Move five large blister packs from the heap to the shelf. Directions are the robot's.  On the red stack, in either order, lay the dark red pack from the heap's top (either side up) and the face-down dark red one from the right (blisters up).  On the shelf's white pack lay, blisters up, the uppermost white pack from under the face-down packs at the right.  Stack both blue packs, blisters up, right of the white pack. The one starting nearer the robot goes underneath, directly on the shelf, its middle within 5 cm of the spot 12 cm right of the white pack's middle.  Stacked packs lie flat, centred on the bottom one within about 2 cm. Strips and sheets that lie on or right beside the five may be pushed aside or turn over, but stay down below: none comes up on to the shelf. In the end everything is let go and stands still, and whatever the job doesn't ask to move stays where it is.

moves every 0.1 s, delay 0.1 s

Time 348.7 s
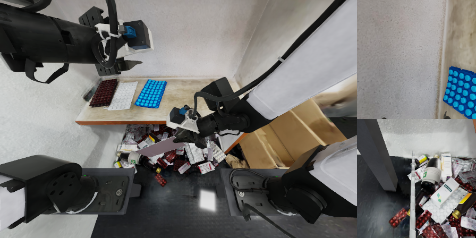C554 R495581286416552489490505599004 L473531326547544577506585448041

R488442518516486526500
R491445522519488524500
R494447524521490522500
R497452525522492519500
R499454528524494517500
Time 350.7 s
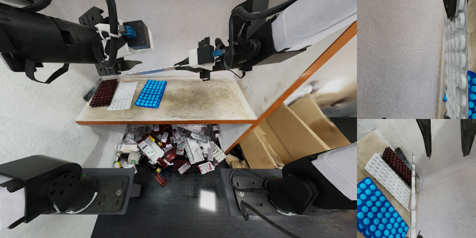C554 R498541328402519508489418556004 L473531326547544577506585448041

R504493511505502500500
R503493509505502500500
R502496506503501500500
R501498503
hold
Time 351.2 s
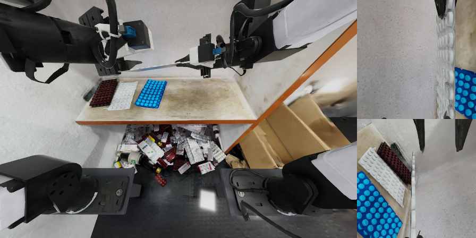C554 R499540330402518510490415552004 L473531326547544577506585448041

hold
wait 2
L502507498
L505514496500498500500
L508520497499497501500
L510520500499497501500
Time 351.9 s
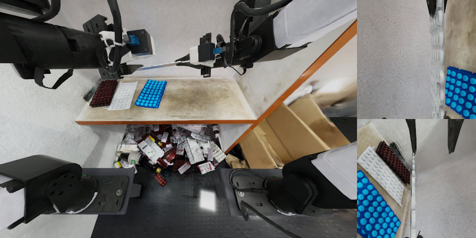C554 R499540330402518511490415552004 L474534325547544577505585448041

L505513502499496500500
L504514504497496500500
L506511506498497499500
L507511507498498499500
L505510504498498499500
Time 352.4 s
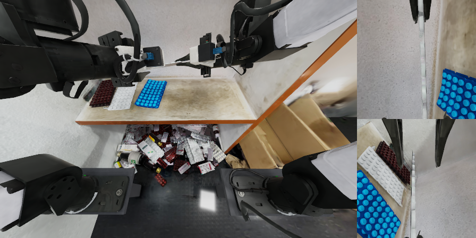C554 R499540330402518511490415552004 L477539327544544578505586449041

L504508503
L505506504
L505507505
L506507505
L506506505
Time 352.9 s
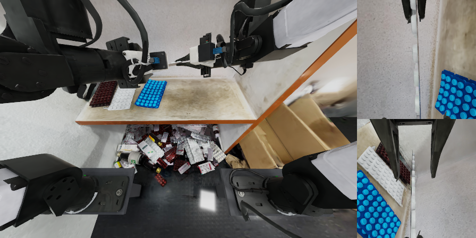C554 R499540330402518511490415552004 L478542329543544579506586449041

L506505503
L504503501
L503500500
L503500500
L503500500
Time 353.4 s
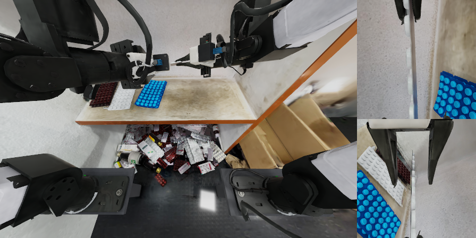C554 R499540330402518511490415552004 L479543330543544579506586449041

L503500500
L503499500
L502499500
hold
hold
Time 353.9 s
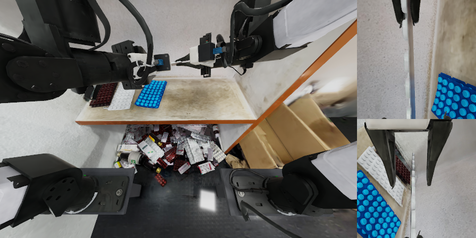C554 R499540330402518511490415552004 L480543330543545578507585448041

hold
L500498501
L500498501
L500498501
L500498501500500500495
L500498501500500500495
L500498501500500500492
L500498501500500500492
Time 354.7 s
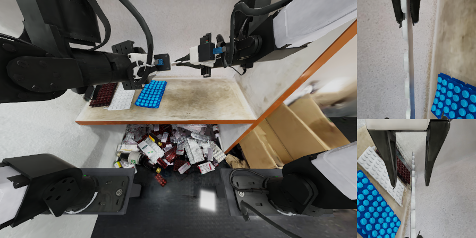C554 R499540330402518511490415552004 L480544330543545578507585447036

L500498501500500500492
L500498501500500500492
L500498501500500500492
L500498500500500500492
L500499500500500500492
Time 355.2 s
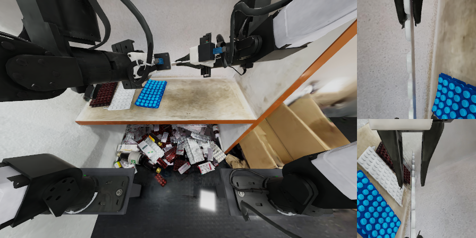C554 R499540330402518511490415552004 L480543330543545578507585447021

L500499500500500500492
L500499500501500500493
L500499500501500500494
L500500500500500500495
L500500500500500500495
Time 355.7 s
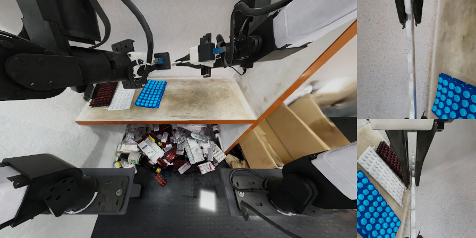C554 R499540330402518511490415552004 L480543330543545578507585447006

L500500500500500500495
hold
hold
L500500500501501501506
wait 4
R500499500501500500539
R500500500500500500539
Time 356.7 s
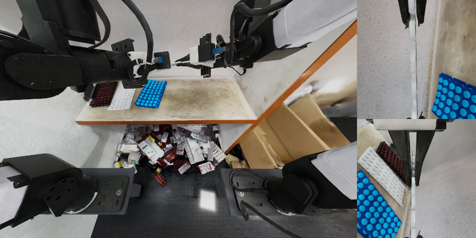C554 R499540330402518510490415552013 L480543331543545578507585448004

R500500500500500500520
hold
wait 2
R512498499
R523496498 L500502499
R532492496503500500500
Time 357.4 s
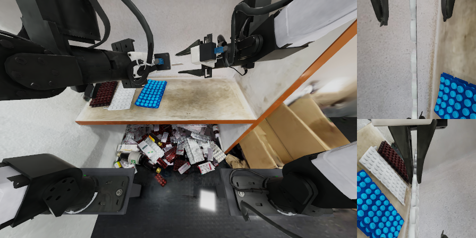C554 R501541331403519511490418556042 L480543331543545578505586449004

R533484494508498501500 L500502499
R525478498502502499500 L500502499
R517475502494506496500 L500502499
R510475505484512493500 L496506503493493498500
R510479508477517490500 L492510508487486496500
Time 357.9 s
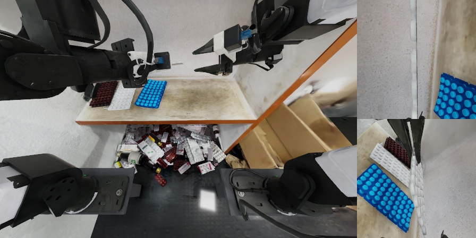C554 R512538330404524514492428568042 L480543331543545578507585448004

R511483509471522488500 L487511515481477495500
R513486508468525487500 L485502521482471493500
R514486507468528487500 L482498523484466493500
R515485505469529487500 L479499522485463494500
R516485503470532488500 L477500521487460496500
